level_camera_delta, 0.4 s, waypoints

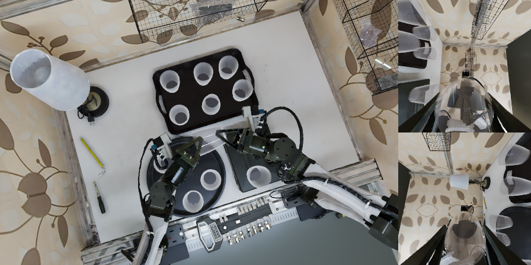R 63 703 75, -95 6 32, 8 100 4, 62. L 0 709 51, 61 -4 79, -6 -100 0, 75. Camera 974, 0 99 11, 100 0 0

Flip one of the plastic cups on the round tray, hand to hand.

R496499498499498500460 L502495499502501500519
